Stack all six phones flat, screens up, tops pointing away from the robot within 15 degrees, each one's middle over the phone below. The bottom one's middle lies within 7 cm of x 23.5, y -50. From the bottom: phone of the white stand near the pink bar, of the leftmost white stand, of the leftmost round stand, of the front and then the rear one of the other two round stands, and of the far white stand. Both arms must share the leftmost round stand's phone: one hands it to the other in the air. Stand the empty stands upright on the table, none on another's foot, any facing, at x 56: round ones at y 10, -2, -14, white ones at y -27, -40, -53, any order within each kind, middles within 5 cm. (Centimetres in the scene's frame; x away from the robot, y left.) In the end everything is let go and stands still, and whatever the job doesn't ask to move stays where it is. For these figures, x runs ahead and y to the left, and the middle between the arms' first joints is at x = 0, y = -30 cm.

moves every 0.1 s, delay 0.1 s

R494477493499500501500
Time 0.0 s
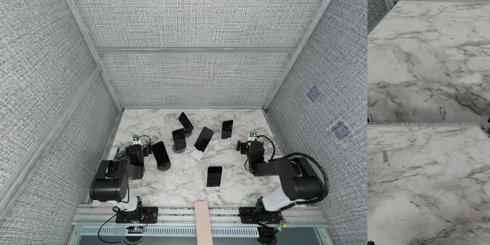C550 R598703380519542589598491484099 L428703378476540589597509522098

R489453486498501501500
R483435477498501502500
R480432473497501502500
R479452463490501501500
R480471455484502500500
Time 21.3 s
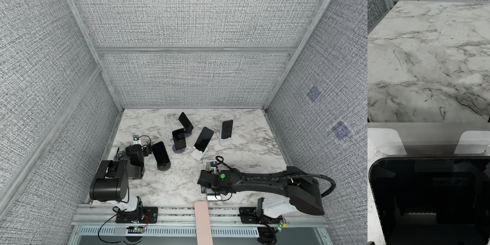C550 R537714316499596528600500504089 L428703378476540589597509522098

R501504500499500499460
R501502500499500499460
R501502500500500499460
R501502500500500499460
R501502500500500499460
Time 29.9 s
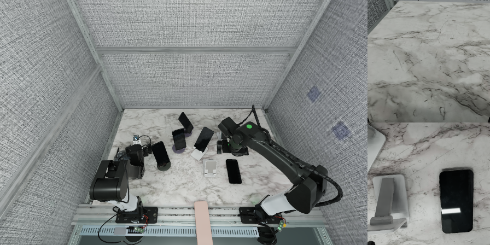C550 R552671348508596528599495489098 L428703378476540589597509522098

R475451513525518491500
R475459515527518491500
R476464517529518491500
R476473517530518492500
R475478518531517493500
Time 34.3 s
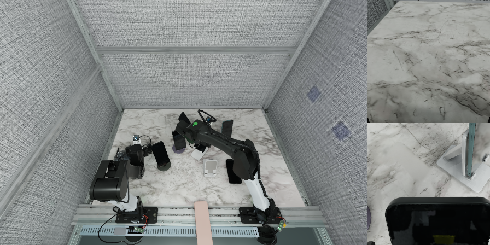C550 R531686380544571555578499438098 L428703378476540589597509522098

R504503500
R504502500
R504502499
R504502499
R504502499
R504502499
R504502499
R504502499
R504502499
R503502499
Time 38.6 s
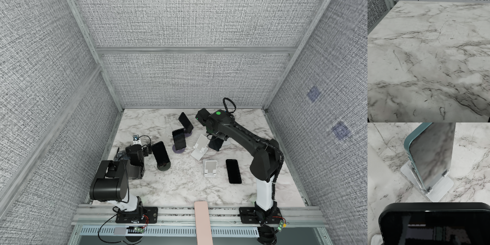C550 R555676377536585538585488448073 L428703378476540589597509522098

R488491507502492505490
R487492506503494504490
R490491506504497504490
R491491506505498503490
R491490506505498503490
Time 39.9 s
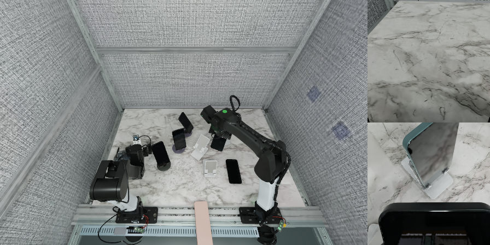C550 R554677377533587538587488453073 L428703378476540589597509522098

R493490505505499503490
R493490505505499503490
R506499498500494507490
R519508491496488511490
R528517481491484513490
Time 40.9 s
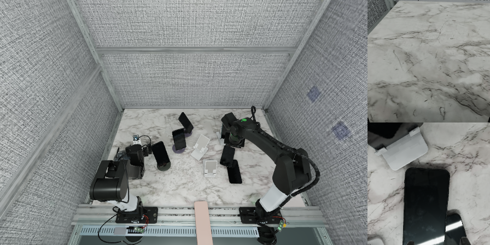C550 R571695360511598514597492477019 L428703378476540589597509522098

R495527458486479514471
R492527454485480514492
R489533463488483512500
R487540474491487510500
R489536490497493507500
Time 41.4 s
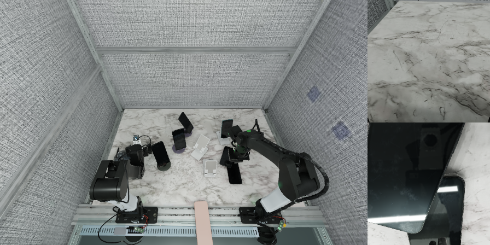C550 R572710343501600494600499496000 L428703378476540589597509522098

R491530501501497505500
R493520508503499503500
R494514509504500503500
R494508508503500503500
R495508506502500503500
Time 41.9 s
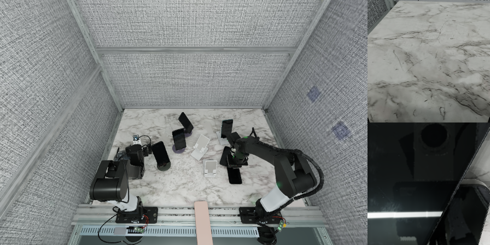C550 R572716342500600493600500498000 L428703378476540589597509522098

R499505509504499501500
R502503513505499499500
R501503512505499499500
R500503512505499500500
R500503512505499500500
R500503512505499500500
R500503512505499500500
R500503512505499500500
R500503512505499500500
R500503512505499500500
R500503512505500500500
R500503512505500500500
R500503512505500500500
R500503512505500500500
R500503512505500500500
R503481511505500500540
R506460511505500500540
R501446513508506500540
R494439514511512500540
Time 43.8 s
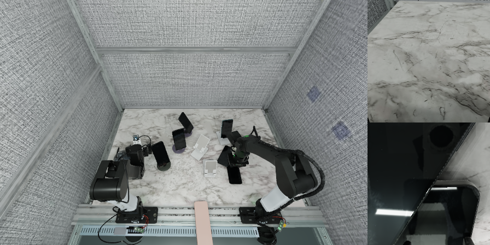C550 R572708346501600499600499495056 L428703378476540589597509522098

R490447510512517499540
R489457507510520498533
R488462508511521497517
R489461511512523497507
R489462514513524497500
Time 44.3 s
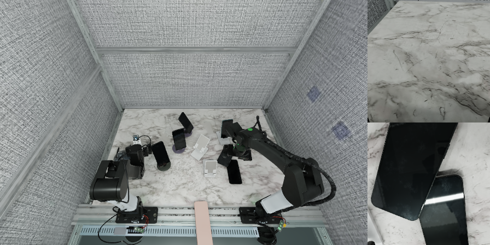C550 R568694349506599510597497474098 L428703378476540589597509522098

R489464515513524496500
R494475511509518497500
R498486507506512498500
R503494505503507499500
R503495506504504500500
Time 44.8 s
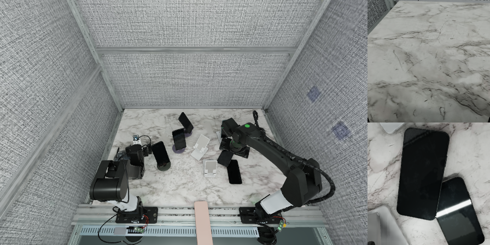C550 R566688352511598516591497459098 L428703378476540589597509522098

R501495506504502500500
R500495506503501500500
R499495505503501500500
R500495505503501500500
R499495505503501500500
R500495505503501500500
R500495505503501500500
R500495505503501500500
R499495505503501500500
R499495505503501501500
R499496505503501501500
R499496505503501501500
R498496504503501501500
R499508512501503500500
R499521520498506498500
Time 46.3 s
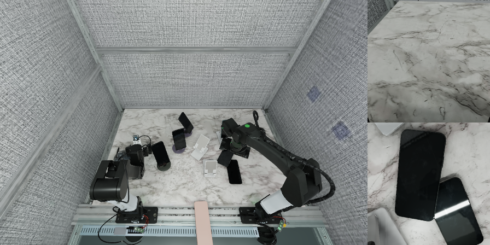C550 R566689353512598516591496458098 L428703378476540589597509522098

R500533527496508497500
R500524523498507498500
R499520526501506499500
R498518528502507500500
R499525531500507499500
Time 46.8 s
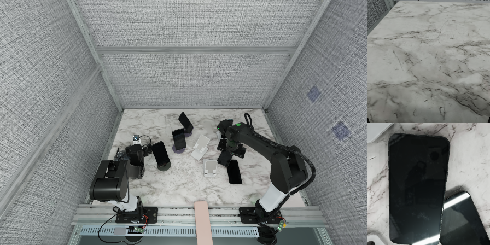C550 R566701358517598508588489454098 L428703378476540589597509522098

R500522525500506499500
R501518519501505499500
R501512515503504500500
R502512515503503500500
R503514513503503500500
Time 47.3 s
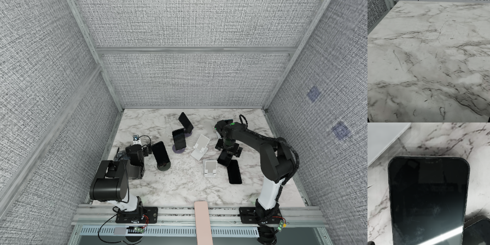C550 R566710363518598504585486450098 L428703378476540589597509522098

R504513510
R504512507
R504512505
R504512504
R504512504
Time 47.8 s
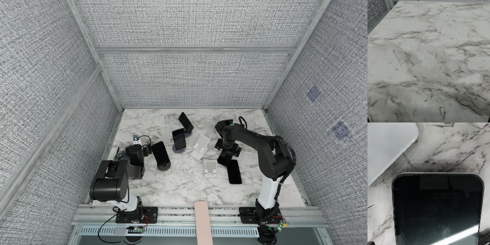C550 R567714366518598506585488448098 L428703378476540589597509522098

R505512503
R504509503
R504506502
R504503502
R504503501
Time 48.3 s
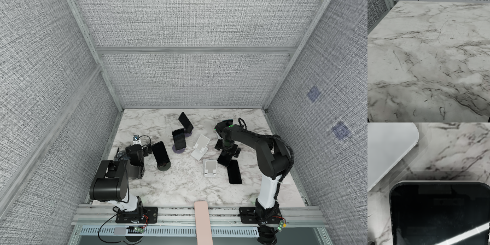C550 R567716367517598506585488448098 L428703378476540589597509522098

R504503500
R504503500
R504503500
R504503500
R504502500
R503502500
R502502499
R501502499
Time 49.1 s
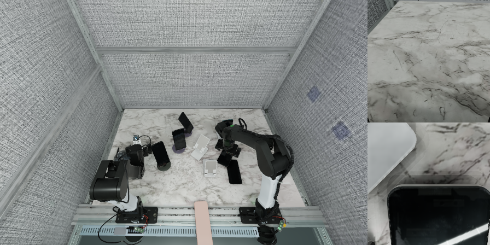C550 R568717367518598506584488447098 L428703378476540589597509522098

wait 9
R501501500499500499460
R501501500499500499460
R501500499499500500460
R501500498498500500460
R500500499498500500460
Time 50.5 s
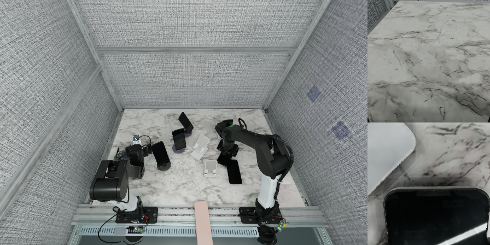C550 R568717367519598506584487447073 L428703378476540589597509522098

R500500499498500500460
hold
hold
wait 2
R500485501500500501490
R499470503501499501490
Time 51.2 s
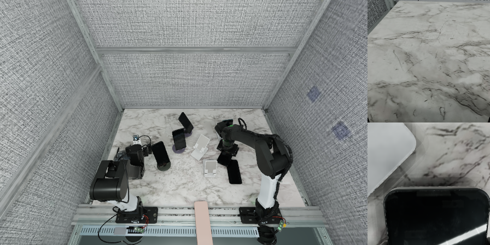C550 R568717367519598506584486447073 L428703378476540589597509522098

R499459503
R497451505503498502490
R497447503504498502490
R499443500504498502490
R499461497504500502490
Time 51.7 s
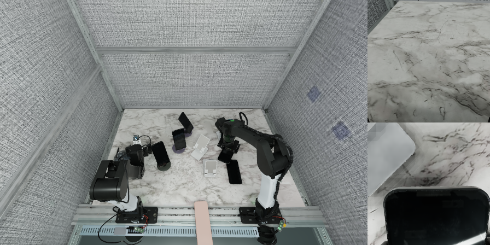C550 R568708368521598502584483449073 L428703378476540589597509522098

R498479497504501502490
R499489497503501502490
R498490498503501502490
R497488500504501503490
R497488500504501503490
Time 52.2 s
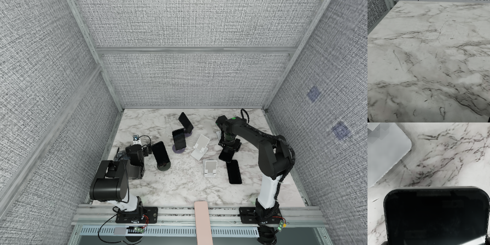C550 R569705367521598502584483449073 L428703378476540589597509522098

R497488500504501503490
R497488500504501503490
R497488500504501503490
R497488500504501503490
R497489501504501502490
R497492501503500502490
R498497501
R498500500
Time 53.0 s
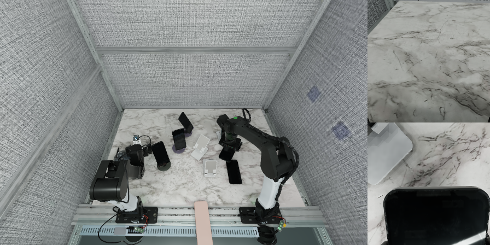C550 R568702367519598505584486447073 L428703378476540589597509522098

R498501500
hold
R498500501
R498500501
R498500501
R498500501
R498500501
R498499501
R496498490503490504490
R494498478505481507490
R496498468506474508490
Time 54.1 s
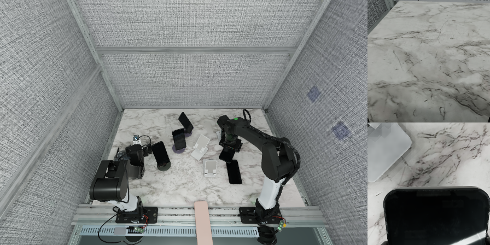C550 R570703360516599506588489453073 L428703378476540589597509522098

R495497472508471508490
R493501476509469508490
R492505478509469507490
R494516481508471506490
R495525485508474506490
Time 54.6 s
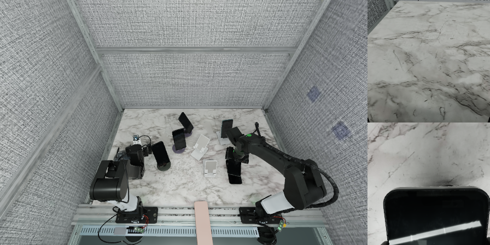C550 R572704346505599515598498480073 L428703378476540589597509522098

R492533495505481504490
R490535503503487502490
R489526514504493501490
R491521516505497501490
R492512513504497501490
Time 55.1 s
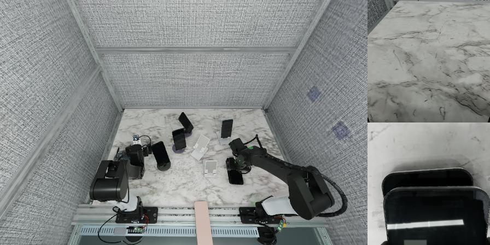C550 R572716342501598517600500493073 L428703378476540589597509522098

R493507511503498501490
R497505506
R501504502500499499490
R501504502
R500504502
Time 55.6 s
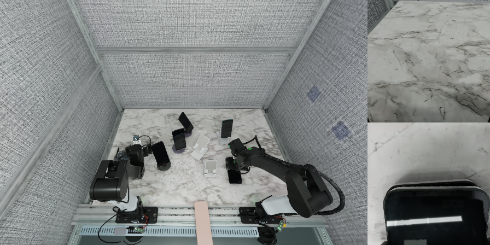C550 R572716343501598519600501493073 L428703378476540589597509522098

R499504502
R499504502
R499504502
R500504502
R500504502
R500504502
R499504502
R499504502
R500504502
R500504502
R500504502
R500504501500499499527 L494497477494500498500
R500504502500499499527 L488494454488501496500
R500504502500499499524 L485476442487500495500
R501503502 L486463444487499495500
R499483503500498499500 L497467446482500493500
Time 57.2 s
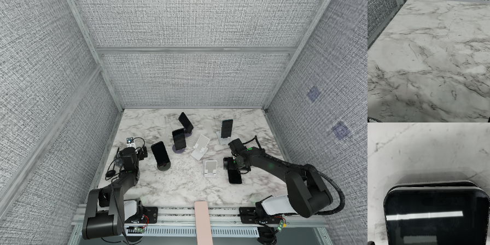C550 R572716343501598519600500494098 L423690363476543587597505525098

R497463505501497499500 L504473445477500490500
R492441504505497499500 L513472449475499491500
R488427503510498499500 L519471452474497493500
R483426494513496497500 L527469466475496495500
R482429488514496495500 L529468477477495497500
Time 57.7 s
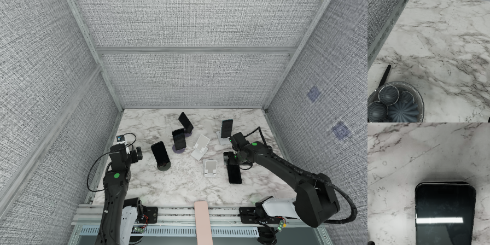C550 R567696345498596529600502499098 L429672350481560578598502522098

R479436487517496494500 L528467487481492499500
R477438489520496493500 L525463493485489501500
R472445494525497495500 L526457496490488502500
R468448499529498498500 L526455498493488502500
R470466500528499496500 L530460494494488502500
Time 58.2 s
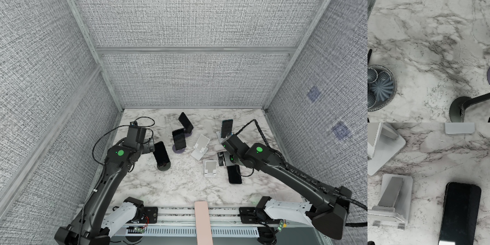C550 R553674339497586551599495514098 L448657352484575564598504520098

R471478501528499494500 L534468491494488502500
R470481502529499495500 L531498478492489504500
R468483502531498496500 L524523467491489506500
R467483502532497496500 L512538461494489503500
R466482501533496497500 L507541465500489500500
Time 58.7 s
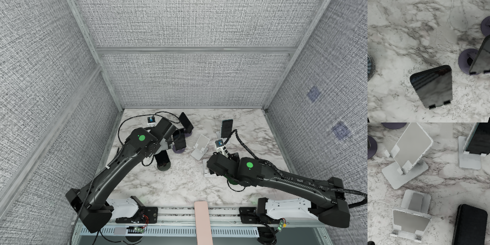C550 R538669334495564576595479524098 L468659343482583553597507522098

R464481500533496498500 L498526479503490499500
R464481498532495499500 L493506492506491498500
R463481497532495500500 L497492503506494496500
R463481496531495501500 L501492505504497496500
R461483494530495501500 L501493504503498497500
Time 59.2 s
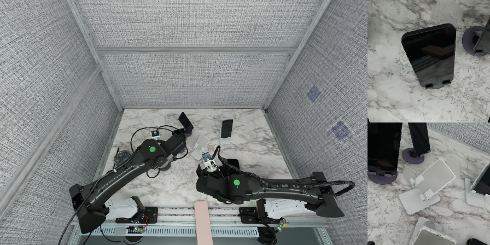C550 R525669331485537592589464528098 L469665338482583552596504527098

R459483492529494502500 L500493503502499498500
R457484490528493503500 L498494502
R456483489528491504500 L498494502
R467479492521494506500 L497493502
R478478494516496508500 L497493502
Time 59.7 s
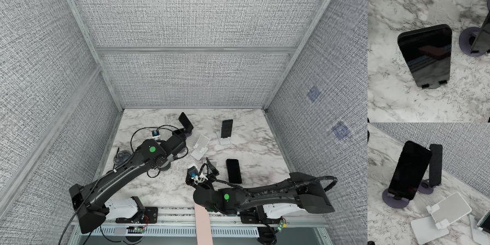C550 R511670328474513596582451529098 L470665338483584552596502527098

R489478497511499508500 L497493502
R497477500506501509500 L497493502
R499481501503502508500 L497493502
R500488500501502506500 L497494502
R500491500501502506500 L496496501
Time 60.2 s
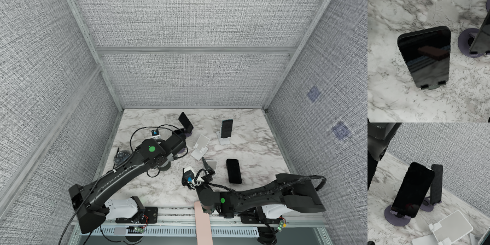C550 R510666328473506596583451526098 L470664339484583553596501528098

R500491500500501506500 L496497500
R500492500500501506500 L497498500
R500493500500501505500 L497498500
R500493500500501505500 L497498500
R499493500500501505500 L497498500
R500493500500501505500 L497498500
R500493500500501505500 L497498500
R500493500500501505500 L497498500
R500493500500501505500 L498498500
R500493500500501505500 L498498500
R499493500500501505500 L498498500
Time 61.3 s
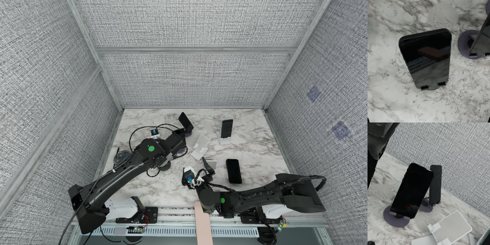C550 R510666328473505596584452526098 L469664339484583553596501528098

R499493500500501505500 L498499500
R499494500500501504500 L498499500
R499495500500500503500 L498499500
R498495499
R498496499
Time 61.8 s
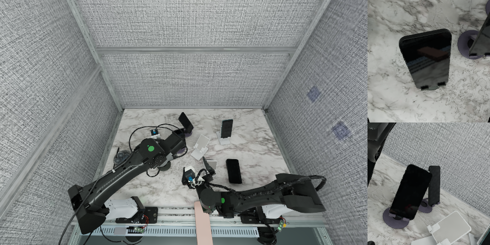C550 R510665328474505596585453525098 L469664339484583553596501528098

R498496499
R498496499
R498496499
R498496499
R498496499
R498497499
R498497500
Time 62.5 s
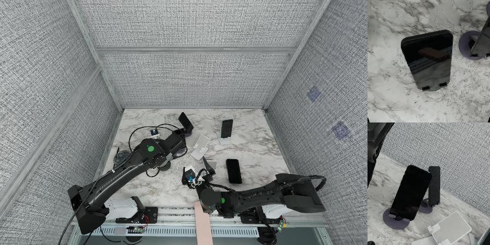C550 R510665328474504596585454525098 L469663339483583554596501528098

R498497499
R498497499
R498497500
R498497499
R498497500
R498497499
R498497499
R498497500 L496507512495495498500
R498497499 L492513525490491496500
R498497499 L494515526490491495500
R498497500 L501521528487493493500
R498497500 L505523527487494490500
R498497500 L505521528488494490500
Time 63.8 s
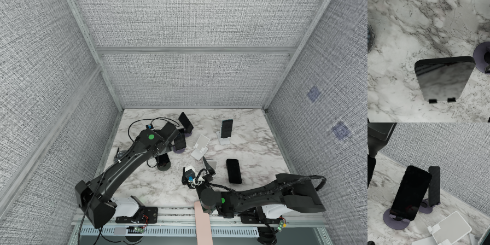C550 R510665328474504596585454525098 L463668349477588541590504542098

R498497499 L505525523491496491500
R498497500 L508525515493500492500
R499498500 L508523512495501493500
R499498499 L507524509496501495500
R499498499 L506526507495501496500
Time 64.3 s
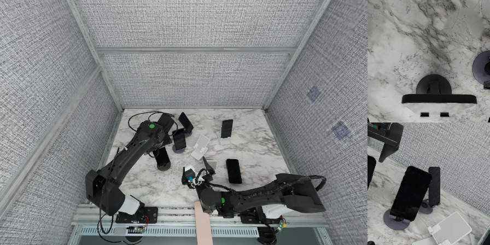C550 R510665328474504596585454525098 L461673356480592535588502547098

R499498500 L506524505495501496500
R499498499 L505522505495501496500
R499498499 L505521504496500497500
R499498499 L505522504496500497500
R499498499 L505522503495500497500
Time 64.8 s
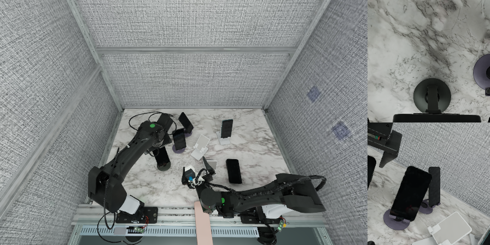C550 R510665328474504596585454525098 L461677358480592533588501548098

R499498499 L505519502496500497500
R499498500 L506516501496501497500
L506514499496501497500
L506514499496501497500
L506514498496501497500
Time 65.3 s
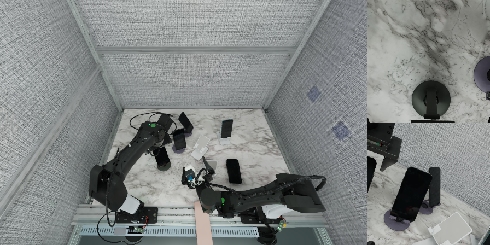C550 R510664328474504596585455525098 L461678359481592533588501548098

L506514498496501497500
L505514498496501498500
L505513498496501498500
L505513498496501498500
L505513498496501498500
L505513498496501498500
L505513498496501498500
L504512498496500498500
L503508499498500498500
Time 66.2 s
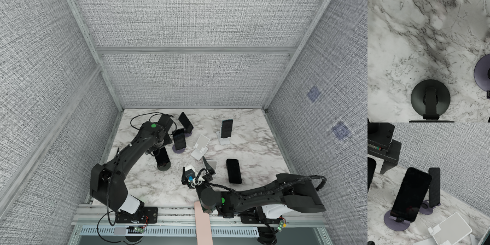C550 R510664328474504596586455525098 L462681359482594530588502547098

L502503499
L501501500
hold
hold
L500500499500500499460
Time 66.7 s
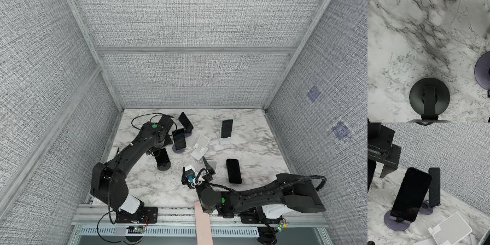C550 R510664328474504596586455525098 L462681359483594530588501547098

L500500499500500499460
L500500499500500500460
L500500499500500500460
L500500499500500500460
L500500499500500500460
